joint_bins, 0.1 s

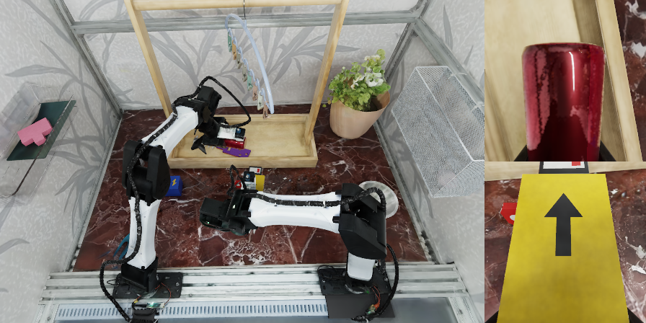R joints 73 104 79 -62 36 81, 195 -6 116, 57 -14 -81, -16 -98 6, 73. L joints -20 129 115 -55 15 84, 472 80 104, 22 -36 -91, -92 24 -32, 43. Camera -145 2 867, 56 1 -83, -2 -100 -3

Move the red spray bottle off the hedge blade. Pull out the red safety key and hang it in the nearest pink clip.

127 124 123 133 127 119 86 131 120 120 132 128 124 0
